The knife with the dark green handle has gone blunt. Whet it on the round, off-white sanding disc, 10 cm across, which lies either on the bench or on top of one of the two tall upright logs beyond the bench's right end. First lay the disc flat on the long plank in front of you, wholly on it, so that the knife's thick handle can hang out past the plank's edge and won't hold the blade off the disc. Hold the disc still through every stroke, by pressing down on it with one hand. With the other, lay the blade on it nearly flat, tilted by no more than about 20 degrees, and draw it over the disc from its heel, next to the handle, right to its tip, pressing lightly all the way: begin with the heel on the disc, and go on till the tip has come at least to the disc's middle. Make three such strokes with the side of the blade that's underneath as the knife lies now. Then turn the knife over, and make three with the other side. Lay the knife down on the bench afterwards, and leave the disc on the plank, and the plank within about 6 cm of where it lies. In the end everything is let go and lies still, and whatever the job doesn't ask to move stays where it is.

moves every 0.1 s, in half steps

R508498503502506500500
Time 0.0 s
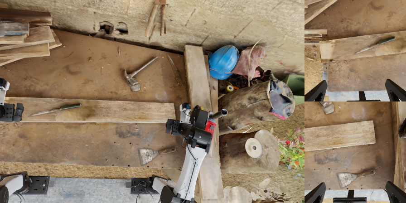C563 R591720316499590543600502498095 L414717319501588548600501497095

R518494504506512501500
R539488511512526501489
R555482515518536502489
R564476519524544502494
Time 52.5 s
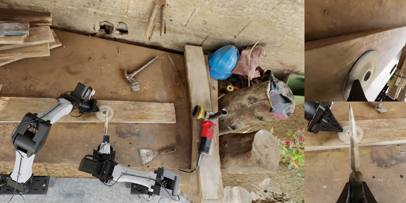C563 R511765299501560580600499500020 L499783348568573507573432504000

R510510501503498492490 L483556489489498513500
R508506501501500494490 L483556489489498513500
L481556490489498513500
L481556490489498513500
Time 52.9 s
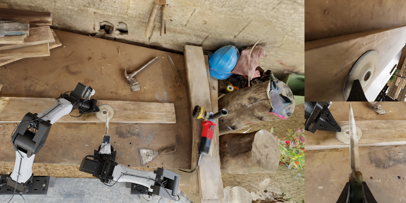C563 R512765300502559580600496500020 L499783348568573507573432504000

L483556489489498513500
L483556489489498513500
R500486500 L483548489489498513500
R500468500 L485540489489498513500
R497450508497500510490 L489524489489498513500
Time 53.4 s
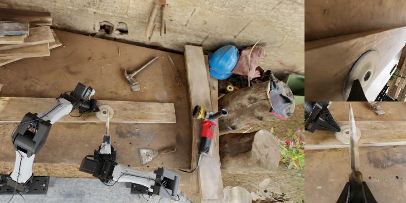C563 R513764300503559580600495500020 L499783348568573507573432504000

R493436515494498523490 L493504493491498513500
R494446523489496537490 L489486491491496509500
R490464529484494548490 L489468489492494505500
R480486530482492554490 L476450480497490492540
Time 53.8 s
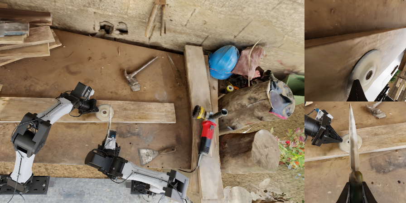C563 R514756304495560579599511498020 L498782347566575506575434507007

R474502526480488554490 L462430473500484482540
R464500523479486558490 L451418466504480474540
R458492526481484564490 L444418473503474468517
R454484526484484568490 L466408481511476459509
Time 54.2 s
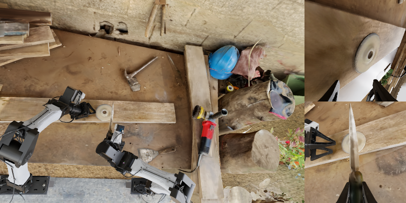C563 R516758310482565574595532495020 L488776339570571511569429517055

R454480526484482570490 L488402479514478457500
R450476526486482569490 L518406474516480454500
R448472524486482571490 L534412471516480456500
R446466525488482573490 L541418468516480456500
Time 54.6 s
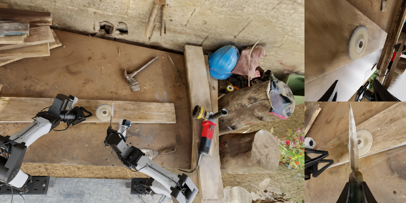C563 R515760315465564569584554492020 L487770332578559523554419524055

R448462524488482575490 L549416466518480456500
R450458526490482577490 L545414468520478456500
R448454526490480577490 L542412472521474458500
R448452526492480577490 L540410475521474458500
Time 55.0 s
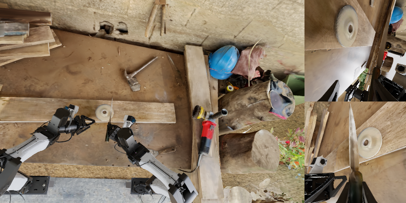C563 R514760321448556565565575486020 L493765321583546531539412526055

R448454526492480575490 L538408477520472456500
R450454522492480575490 L534408475520472456500
R454450520494480571490 L530412477519472458500
R457446514499480560490 L523418490519476464500
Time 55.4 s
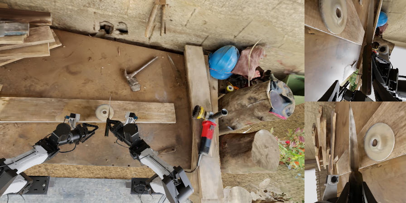C563 R512761326435546561543588479020 L499760313585533541524406525055

R461442509503480554490 L518420496517478466500
R464444507504482548490 L512428499516480471500
R470450505504482544490 L511434493514484473500
R474456502503484538490 L509438493514486475500
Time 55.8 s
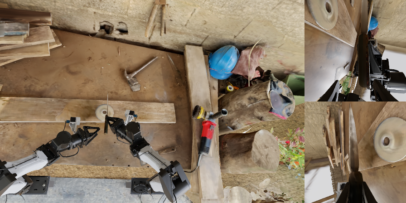C563 R509758329428536559527593477020 L501756311584525548514404524055

R476458500505484534490 L508442495514488477500
R478460496506484528490 L506446499512490479500
R480462496506486526490 L506448498512490481500
R482464498506486526490 L506448496510492481500
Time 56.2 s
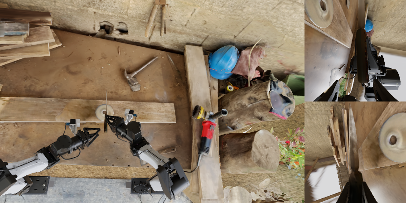C563 R508757330425530559520595476020 L502754310583520553509403523055

R484466499506486526490 L507450489510492481500
R486468497506486524490 L505452494510494481500
R485468493508486519490 L504454498511496483500
R483466489507486515490 L500458502509496485500
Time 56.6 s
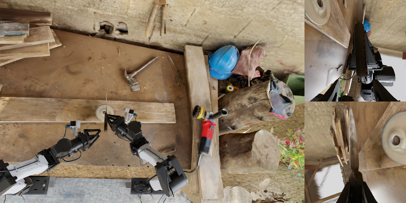C563 R508757332423527559514596475020 L502753308582517555505403522055

R485468489509486513490 L502460502509498487500
R485472489507486513490 L502464500509498489500
R485472489509486511490 L504466500509500489500
R487476489507488509490 L502468500507500491500
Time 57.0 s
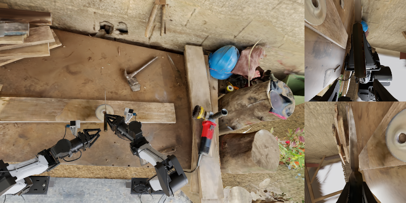C563 R507755331421523557512597477020 L503751309582514556502402520055

R491482491507490507490 L502476500505500494500
R494488495504492506490 L500486500
R498494498 L502494500
hold
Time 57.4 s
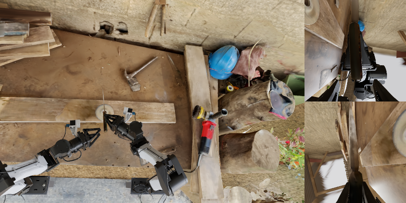C563 R506753330418520554510597480020 L503748309582510556500402518055

hold
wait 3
L506502505
L511504509
L522506518496498500500
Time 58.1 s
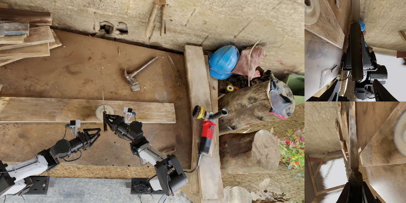C563 R506753330418519554509597480020 L503749309582511556500402519055

L528504526496496500500
L526500524
L522498522498496500500
L518500521
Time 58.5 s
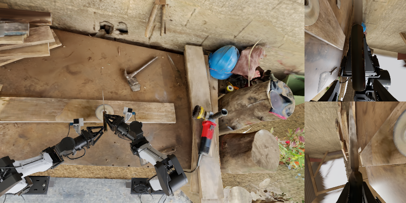C563 R506753330418519554509597480020 L507749312581512557500402520055

L518502521498496500500
L518506519
L515508515
L515506515498496500500
